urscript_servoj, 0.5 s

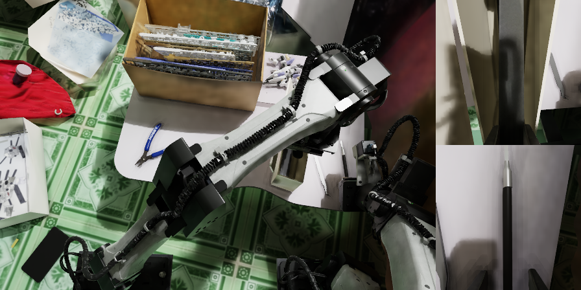R joints -28 65 20 -24 -13 -29, 206 -289 14, 43 2 -90, 5 -100 0, 35. L joints -54 136 136 -90 0 -42, 263 -149 126, -1 0 -100, -22 -97 0, 20. Camera 56 -2 729, 32 3 -95, 3 -100 -2
servoj([-0.4970, 1.1294, 0.3571, -0.4164, -0.2299, -0.5028]) # right
rq_move(160) # right
servoj([-0.9475, 2.3685, 2.3710, -1.5755, 0.0028, -0.7261]) # left
rq_move(200) # left

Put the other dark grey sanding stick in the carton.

servoj([-0.4958, 1.1416, 0.3492, -0.4148, -0.2217, -0.5057]) # right
servoj([-0.9431, 2.3969, 2.3545, -1.5820, 0.0148, -0.7224]) # left
rq_move(230) # left
